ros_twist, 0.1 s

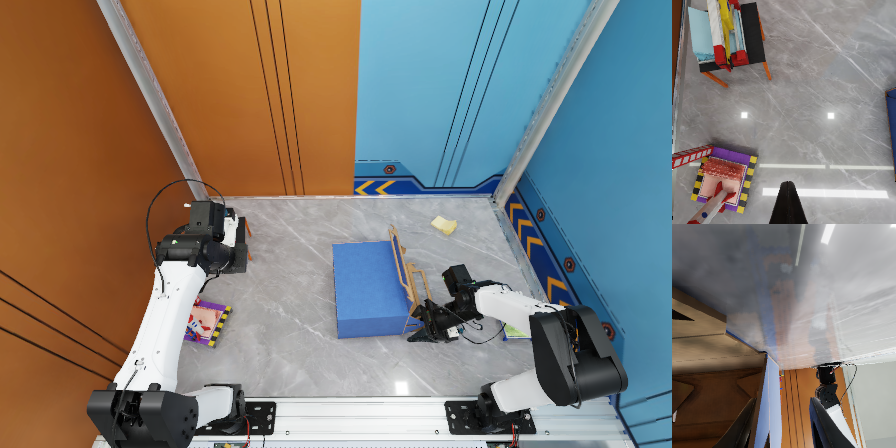R 191 -140 49, -9 75 -66, -100 -5 8, 40. L 298 304 236, 50 -1 -87, -1 -100 0, 0. Camera -135 49 875, 65 1 -76, 0 -100 -1

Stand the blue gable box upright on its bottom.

right_twist: {linear: {x: 0.008, y: 0.013, z: 0.029}, angular: {x: 0.12, y: -0.07, z: 0.02}}
right_gripper: {position: 0.040}
left_twist: {linear: {x: 0.000, y: 0.000, z: 0.000}, angular: {x: 0.00, y: 0.00, z: 0.00}}
left_gripper: {position: 0.000}
